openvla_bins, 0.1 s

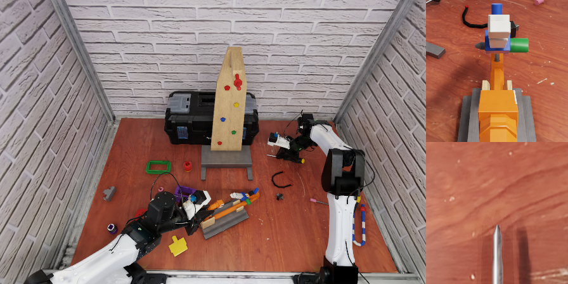R 296 64 1065, -49 46 74, 25 -74 62, 5. L -14 223 779, 83 -8 56, 45 69 -57, 16. Camera 887, 1 -63 -78

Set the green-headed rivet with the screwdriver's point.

122 132 112 125 139 132 0 128 128 128 128 128 128 26
